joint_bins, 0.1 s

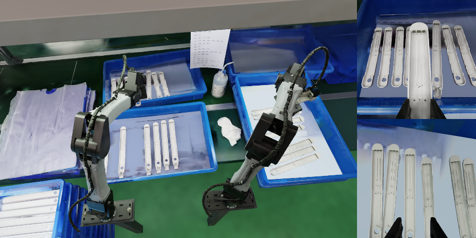R joints -36 101 93 -61 21 43, 288 -540 211, 4 -49 -87, -99 -11 1, 34. L joints -19 116 87 -16 -18 -17, 530 119 152, 74 7 -67, 9 -100 -1, 25. Camera -170 -40 939, 54 -4 -84, -10 -100 -2

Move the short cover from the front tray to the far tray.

128 128 128 128 128 128 95 129 136 139 124 129 129 38
